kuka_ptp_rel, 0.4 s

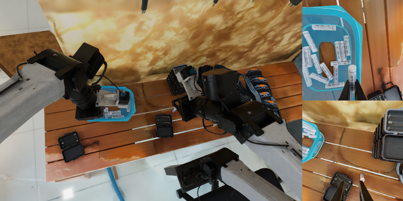R joints 6 51 34 -39 -8 1, 237 -262 111, 54 20 -82, 16 -98 -13, 25. L joints -42 123 101 -66 16 61, 280 -11 72, -16 -24 -96, -96 26 10, 9. Camera 89 -30 615, 32 -26 -91, -32 -93 16

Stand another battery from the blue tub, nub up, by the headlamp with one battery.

R: PTP_REL {A1 4.87, A2 -1.03, A3 -1.48, A4 6.26, A5 -7.91, A6 10.36}
R: GRIP(24.8)
L: PTP_REL {A1 -0.66, A2 -6.50, A3 -12.28, A4 17.45, A5 9.38, A6 -9.19}
L: GRIP(4.6)
